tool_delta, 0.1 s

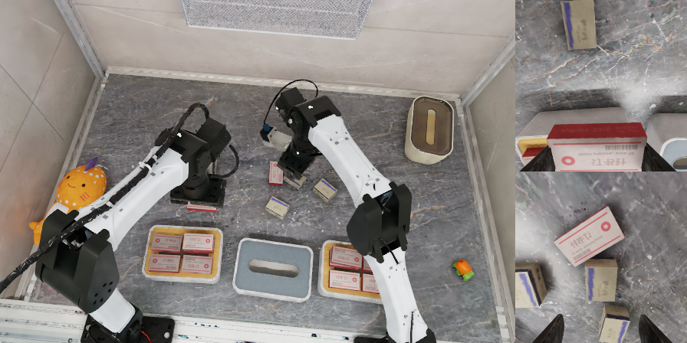R 120 832 435, -1 100 2, 59 -1 81, 63. L -112 787 319, 0 100 1, 99 1 -10, 67. Camera 917, 2 89 45, 100 -2 0

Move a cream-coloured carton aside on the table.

R502502528501498500500 L500500500500500500485
